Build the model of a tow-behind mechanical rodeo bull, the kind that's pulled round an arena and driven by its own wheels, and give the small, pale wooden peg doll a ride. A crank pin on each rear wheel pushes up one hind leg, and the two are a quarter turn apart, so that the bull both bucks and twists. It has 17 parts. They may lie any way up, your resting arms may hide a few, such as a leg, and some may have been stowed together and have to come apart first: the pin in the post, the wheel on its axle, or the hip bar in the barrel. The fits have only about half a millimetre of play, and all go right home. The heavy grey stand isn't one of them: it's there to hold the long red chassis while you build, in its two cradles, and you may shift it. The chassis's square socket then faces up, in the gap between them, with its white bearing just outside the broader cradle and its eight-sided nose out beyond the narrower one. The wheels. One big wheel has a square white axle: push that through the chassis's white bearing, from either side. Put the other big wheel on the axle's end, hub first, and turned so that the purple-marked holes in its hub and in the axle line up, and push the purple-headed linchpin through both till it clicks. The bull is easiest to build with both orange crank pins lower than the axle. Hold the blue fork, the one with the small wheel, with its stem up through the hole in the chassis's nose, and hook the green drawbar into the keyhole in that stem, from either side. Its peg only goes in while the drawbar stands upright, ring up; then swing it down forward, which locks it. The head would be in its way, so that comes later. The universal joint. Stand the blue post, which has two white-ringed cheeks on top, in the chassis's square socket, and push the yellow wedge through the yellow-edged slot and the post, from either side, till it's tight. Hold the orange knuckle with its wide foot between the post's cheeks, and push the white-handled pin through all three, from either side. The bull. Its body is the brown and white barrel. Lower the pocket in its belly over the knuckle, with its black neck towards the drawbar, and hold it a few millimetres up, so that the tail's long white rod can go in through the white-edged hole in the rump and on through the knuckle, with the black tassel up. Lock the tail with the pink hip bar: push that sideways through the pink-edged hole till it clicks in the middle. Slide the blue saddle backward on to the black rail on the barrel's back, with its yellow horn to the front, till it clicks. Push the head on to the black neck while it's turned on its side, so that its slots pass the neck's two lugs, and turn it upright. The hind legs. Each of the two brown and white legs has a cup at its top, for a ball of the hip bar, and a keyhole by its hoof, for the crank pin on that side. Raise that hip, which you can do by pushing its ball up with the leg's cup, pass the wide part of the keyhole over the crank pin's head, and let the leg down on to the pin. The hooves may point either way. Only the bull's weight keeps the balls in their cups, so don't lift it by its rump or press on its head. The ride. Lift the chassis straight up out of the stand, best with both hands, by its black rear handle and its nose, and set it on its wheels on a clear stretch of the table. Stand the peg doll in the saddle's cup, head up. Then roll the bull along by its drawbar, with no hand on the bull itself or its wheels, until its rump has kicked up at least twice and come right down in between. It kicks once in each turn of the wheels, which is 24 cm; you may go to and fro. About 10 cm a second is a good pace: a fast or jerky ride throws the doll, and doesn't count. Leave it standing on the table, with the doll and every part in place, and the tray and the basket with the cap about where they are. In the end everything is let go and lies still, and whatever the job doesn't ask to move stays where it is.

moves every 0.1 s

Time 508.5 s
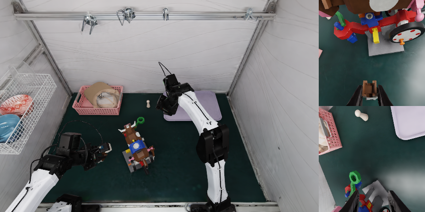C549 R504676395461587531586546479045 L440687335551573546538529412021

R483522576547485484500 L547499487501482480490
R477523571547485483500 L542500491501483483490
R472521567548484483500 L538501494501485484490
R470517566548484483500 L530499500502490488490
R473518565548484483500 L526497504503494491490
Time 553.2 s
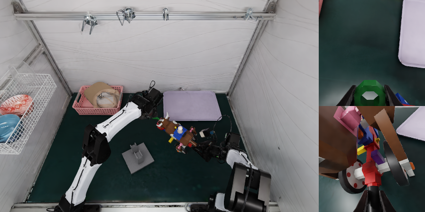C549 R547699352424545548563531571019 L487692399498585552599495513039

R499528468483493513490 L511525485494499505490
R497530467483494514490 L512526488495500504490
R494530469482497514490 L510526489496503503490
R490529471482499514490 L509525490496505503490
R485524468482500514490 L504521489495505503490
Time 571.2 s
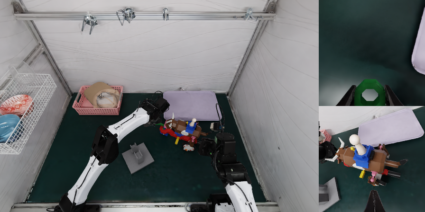C549 R551673349484556581596530498000 L489706398487587548596498529040

R499490515513528489500
R496493513513528490500
R491495512515530490500
R487494511517532490500
R478501511521533491500
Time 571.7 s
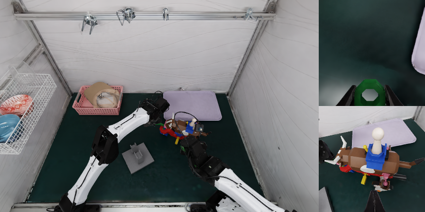C549 R537678352507552585598511485000 L489706398487587548596498529040

R471505512526533493500
R472520514521526498500
R475532515516518503500
R484536513513514507500
R486540511512511506500
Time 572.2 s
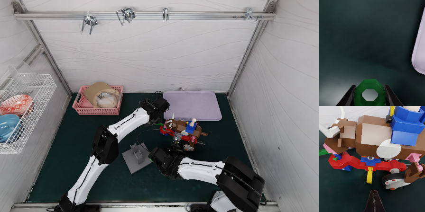C549 R525697355528546585595499469000 L489706398487587548596498529040

R489542508512510504500
R493543507511509502500
R500527510508506499500
R504510514505502497500
R507493515506502499500
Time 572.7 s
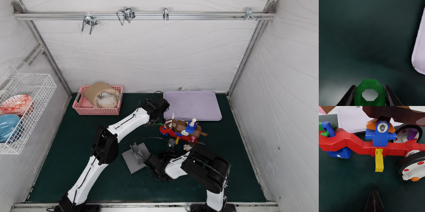C549 R520716357532545584594497466000 L489706398487587548596498529040

R511490514505502498500
R512494506504503497500
R512495501503504497500
R510495499503504498500
R510495499503504498500
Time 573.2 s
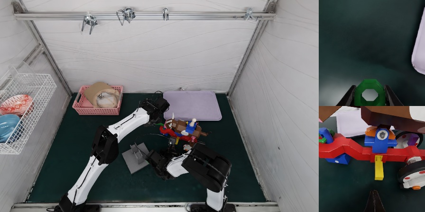C549 R522715360533543584594497466000 L489706398487587548596498529040

R510495500504504498500
R509494500504504498500
R509494500504504499500
R509494500504504499500
R508495500503503499500
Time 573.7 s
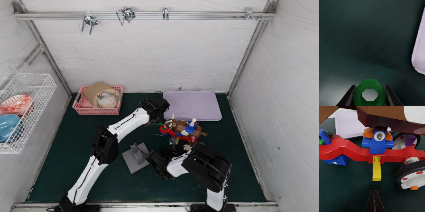C549 R523714360534542584593496464000 L489706398487587548596498529040

R506496500503502499500
R503497500
R500497501
R498497501
R498498501
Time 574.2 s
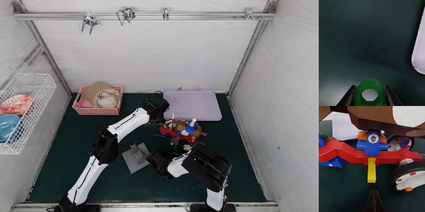C549 R524714360536540584592495462000 L489706398487587548596498529040

R498498501
R498499501
hold
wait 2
R499500503
R498499507500498500500
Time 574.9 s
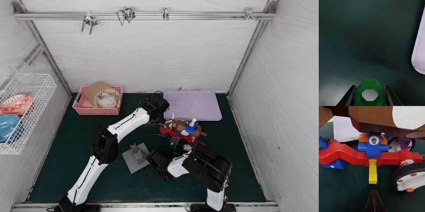C549 R524713360536539585592497462000 L489706398487587548596498529040

R499499509
R499500510
R499502508
R499504507498498500500
R499505506497498500500
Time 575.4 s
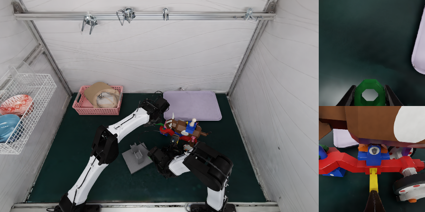C549 R525712364536537585592498461000 L489706398487587548596498529040

R500506505497498500500
R500506504497498499500
R500506503497498499500
R500507502497499499500
R501507501497499500500
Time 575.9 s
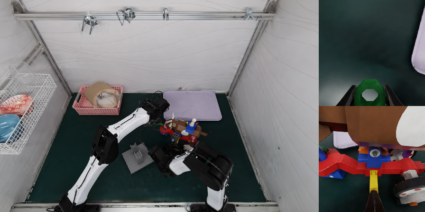C549 R525711365536537585592498462000 L489706398487587548596498529040

R501508497
R501508492497500499500
R500509489497500499500
R499509485497500499500
R497507487
R496505490
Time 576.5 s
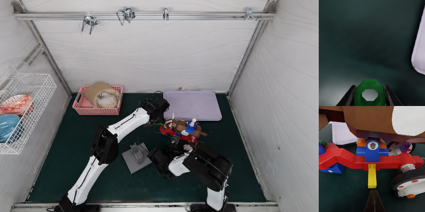C549 R525713362536539584592498461000 L489706398487587548596498529040

R497503494499499499500
R496502497
R496501498
R496501498
R496501498
R496501498
R497501499
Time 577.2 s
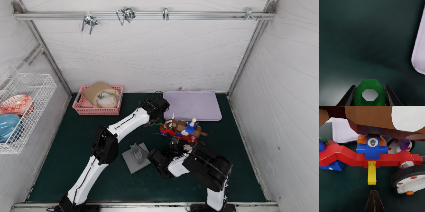C549 R525713361536539585592497462000 L489706398487587548596498529040

R497501499
hold
hold
hold
hold
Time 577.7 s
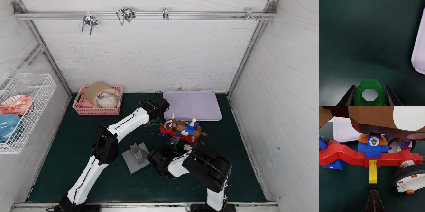C549 R524713361536539585593497462000 L489706398487587548596498529040

hold
hold
hold
hold
hold
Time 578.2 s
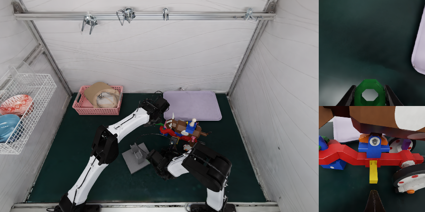C549 R524713361536539585593497462000 L489706398487587548596498529040

hold
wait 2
R503497492499501498500 L498500498500497500500
R505495483498502497500 L495499496500494500500
R504486471499503496500 L494499494500492500500
R504476463500504496500 L493498494500490500500
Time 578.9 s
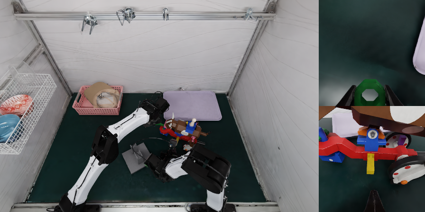C549 R524714357537540584592492462000 L488706397487587547595498531040

R500469464502503498500 L492497495501490501500
R500468467503503499500 L493496496501491501500
R500477478502502500500 L494496502502495500500
R499485487501501501500 L494495509503499498500
R500490495 L489496513503500498500
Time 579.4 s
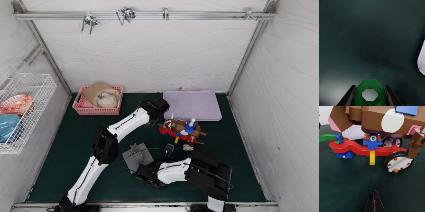C549 R517705346536539585593496463000 L486706396484587546593498537040

R500493499500500501500 L485496513503501498500
R500494500 L478496516
R501495499 L473496518
R501495499 L472496518
R501495499 L473497517
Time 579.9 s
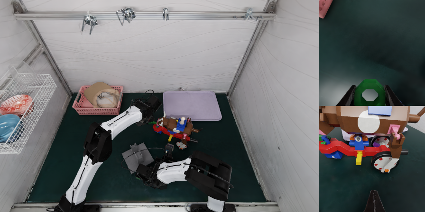C549 R517705346536539585593496462000 L476706400483587547593498537040

R501496499 L475497516501501499500
R501495499 L476497515
R501495499 L476497515
R501496499 L475498514
R501498500 L474498515
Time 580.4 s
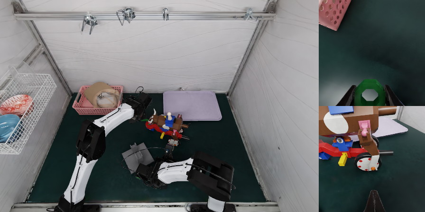C549 R517704346535539585593498462000 L466706404482587546593499537040

L474498515
L476498514
L479498513
L484498510501501498500
L489498508
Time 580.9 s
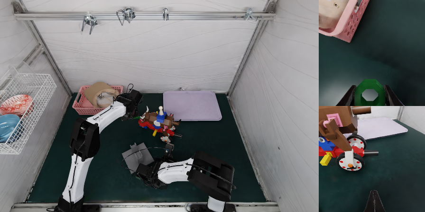C549 R517703346535539585593497463000 L455705408482587546592499538040

L494499505501500498500
L497499503500499498500
L500499502
L500499502
L500499502
L500499502
L501499502
L501499502
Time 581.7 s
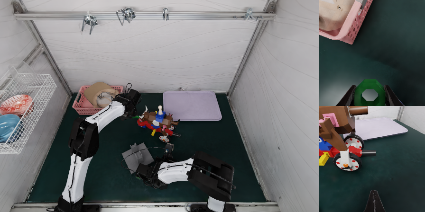C549 R517703346535539585593496463000 L454705409481587546592499538040

L500499502
L500499502
L501498502
L501498502
L502498503
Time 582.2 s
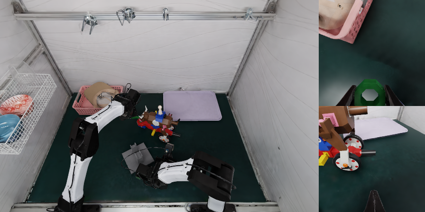C549 R517703346535539585593496463000 L453706408482588545592499539040

L502498503
L502498503
L502499503
L502499503
L504499502
L506499501
L509499499
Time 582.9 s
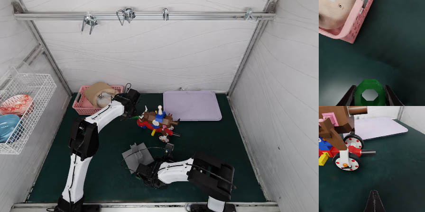C549 R517704346535539585593496463000 L453705408482588545592499539040

L511500497
L516500495501499500500
L522500492
L530500489
L535503487
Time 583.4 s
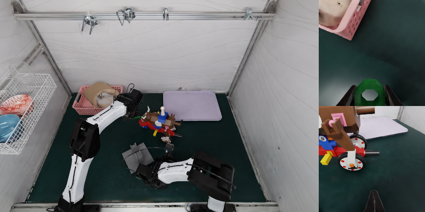C549 R517704346535539585593496463000 L458703406481587546591498540040

L536507486499500501500
L534510485
L531511485
L528509486
L527507487
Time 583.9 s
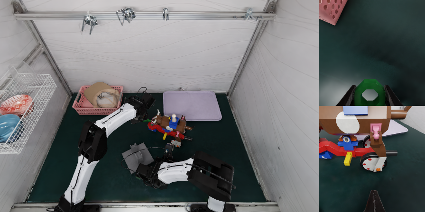C549 R517704346535539585593497463000 L470704401483588545592498539040

L527506488
L527507487500498503500
L526508486499499503500
L525509487499499503500
L522508488499499503500
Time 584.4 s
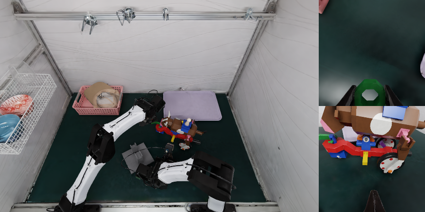C549 R517704346535539585593497463000 L482703397483588545592497539040

L517508491500499503500
L513508493500499503500
L508508496501500503500
L507508499
L505509500
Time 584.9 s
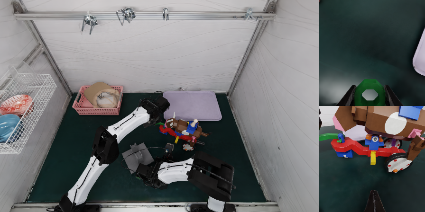C549 R517704346535539585593497463000 L487703395484587546592497539040

L504509500
L503509499
L502508498
L503508498
L503508498
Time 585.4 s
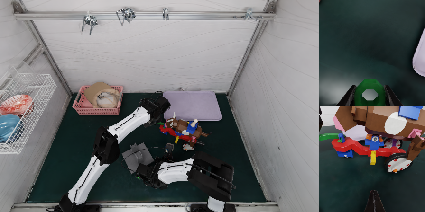C549 R517704346535539585593497463000 L488703395483587546592497539040

L503508498
L502506499
L502503499
hold
hold
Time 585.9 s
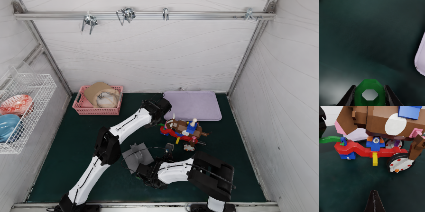C549 R517704346535539585593497463000 L488705395482587546592499539040

hold
L499500503501501499500
L498500505
L496500507501501498500
L492499508
L487499509
L480498511501502498500
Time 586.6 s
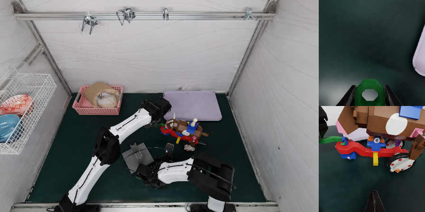C549 R517704346535539585593497463000 L489706396484587547593497537040

L472497514
L464496517
L460495517
L459495517500500502500
L461495516
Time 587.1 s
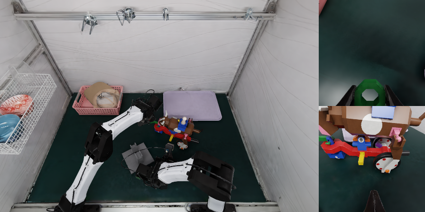C549 R517704346535539585593497463000 L478706401485587547593496537040

L462495514
L463496513
L462495513
L462495513
L462495512
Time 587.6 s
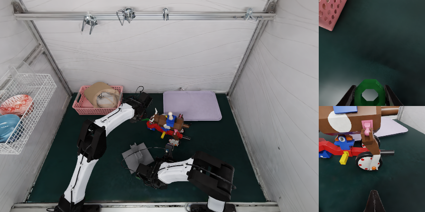C549 R517704346535539585593497463000 L467706406485587547593496537040

L464495511
L466496510
L472496507500501501500
L476496504
L483496501499500501500
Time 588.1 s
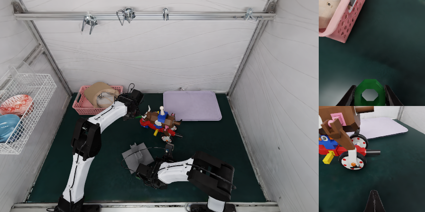C549 R517704346535539585593497463000 L457706409483587547592497538040

L487497498
L490497497
L491497496499499500500
L495498493
L500498491499499501500
L506498488
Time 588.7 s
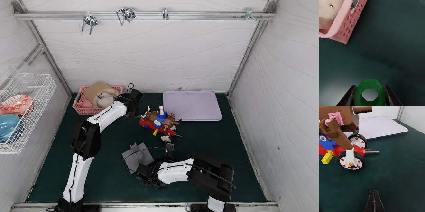C549 R517704346535539585593497463000 L457706409483587547592497539040

L510498486498498501500
L516498482498498502500
L521499480497498502500
L525500481497499501500
L526501483
